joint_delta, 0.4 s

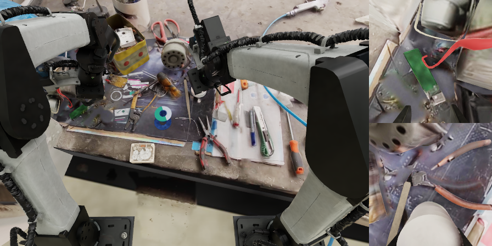R joints 22 112 74 -26 0 0, 419 -56 51, 40 17 -90, 39 -92 0, 48. L joints -3 123 91 -67 -28 -112, 369 293 51, -13 48 -87, 96 28 2, 40. Camera 55 -4 558, 41 0 -91, -1 -100 0

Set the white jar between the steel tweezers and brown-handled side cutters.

R501503501492503507495 L501499497490500495499
